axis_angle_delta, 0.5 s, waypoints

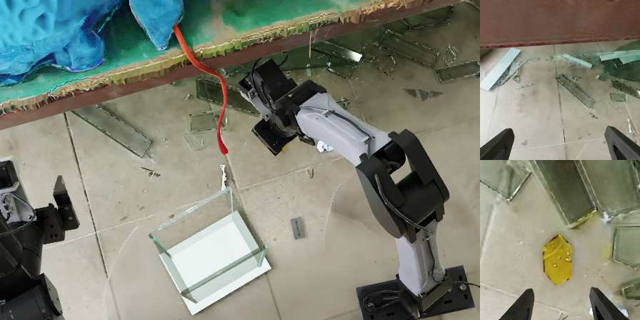R 372 -98 63, 14 7 -99, 52 -86 2, 57. L 272 322 358, 82 -1 -57, -1 -100 1, 92. Camera 11 53 1321, 24 -5 -97, -20 -98 0

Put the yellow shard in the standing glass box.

right position: 0.3 0.7 -4.4; rotation: 0.52 0.29 0.80 1.7; gripper: 5.6
